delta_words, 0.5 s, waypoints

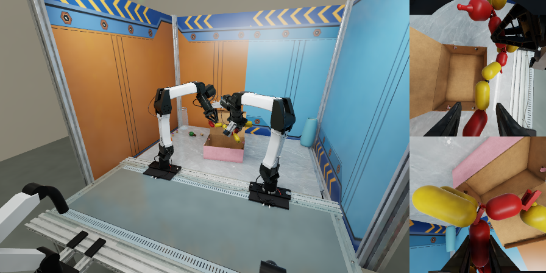R 202 400 1052, 22 82 53, -71 -23 66, 25. L 72 373 1123, 54 82 -18, -20 -9 -98, 53. Camera 634, 0 39 92, 100 0 0

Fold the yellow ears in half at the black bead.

R right 12 down 4 near 6 tipnear 2 ccw 1 tipright 5 close 25 L left 3 down 2 near 6 tipnear 2 tipleft 1 close 1
